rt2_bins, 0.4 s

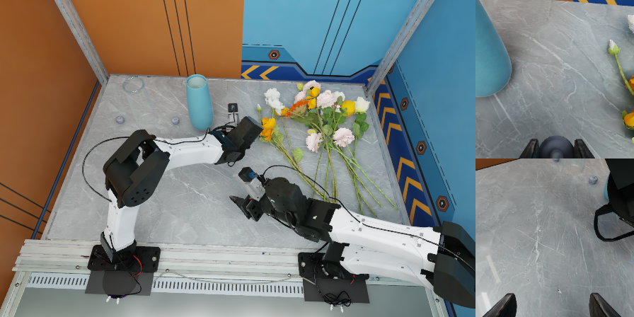R 169 -24 140, 50 72 -48, 82 -57 2, 59. L 410 4 88, 80 5 -60, 9 -100 3, 29. Camera -139 -12 837, 51 0 -86, 3 -100 2

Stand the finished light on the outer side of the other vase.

0 128 128 128 128 129 128 93 157 128 113 128 128 126 212
